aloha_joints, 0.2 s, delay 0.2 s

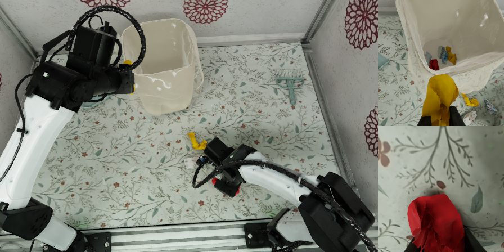R joints 39 83 41 -49 -1 -15, 160 -170 13, 0 0 -100, 82 -58 0, 38. L joints -29 99 116 -68 -4 -23, 378 103 320, 58 -24 -77, -15 -97 19, 19. Camera -38 -37 888, 43 -2 -90, -6 -100 -1
[-0.504, 1.735, 2.017, -1.185, -0.063, -0.407, 0.20, 0.687, 1.455, 0.710, -0.862, -0.020, -0.260, 0.40]

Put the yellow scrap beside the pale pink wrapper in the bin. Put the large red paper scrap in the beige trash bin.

[-0.467, 2.052, 2.395, -0.966, -0.020, -0.046, 0.00, 0.667, 1.209, 0.932, -1.148, -0.031, -0.210, 0.00]
